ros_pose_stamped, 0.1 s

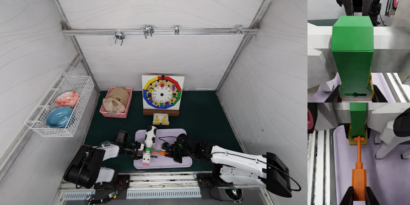R 120 -18 115, 13 70 -70, 99 -15 2, 19. L 137 100 80, -14 -96 -24, -99 14 -1, 38. Camera -121 64 881, 64 -1 -77, -2 -100 0
right_pose: {position: {x: 0.1203, y: -0.0181, z: 0.1152}, orientation: {x: -0.697, y: -0.603, z: -0.301, w: 0.244}}
right_gripper: {position: 0.0191}
left_pose: {position: {x: 0.1367, y: 0.1004, z: 0.0798}, orientation: {x: 0.514, y: -0.596, z: 0.406, w: 0.464}}
left_gripper: {position: 0.0376}

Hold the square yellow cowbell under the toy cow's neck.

right_pose: {position: {x: 0.1215, y: -0.0107, z: 0.1151}, orientation: {x: -0.696, y: -0.603, z: -0.302, w: 0.245}}
right_gripper: {position: 0.0073}
left_pose: {position: {x: 0.1368, y: 0.1005, z: 0.0794}, orientation: {x: 0.515, y: -0.596, z: 0.406, w: 0.463}}
left_gripper: {position: 0.0268}
